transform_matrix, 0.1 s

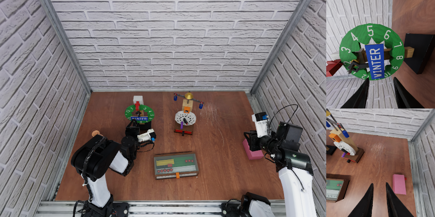R 270 -322 240, 76 16 -63, 20 -98 0, 26. L 392 206 127, 100 1 -9, -9 3 -100, 51. Camera -108 50 896, 62 0 -79, 0 -100 0
right matrix: 0.616 0.202 0.762 0.270 0.128 -0.979 0.157 -0.322 0.778 0.001 -0.629 0.240; gripper: 0.026
left matrix: 0.009 -0.087 0.996 0.392 -0.999 0.035 0.012 0.206 -0.036 -0.996 -0.086 0.127; gripper: 0.051

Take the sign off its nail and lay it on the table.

right matrix: 0.615 0.202 0.762 0.270 0.128 -0.979 0.157 -0.322 0.778 0.001 -0.628 0.241
left matrix: 0.009 -0.047 0.999 0.405 -1.000 -0.002 0.008 0.205 0.002 -0.999 -0.047 0.134
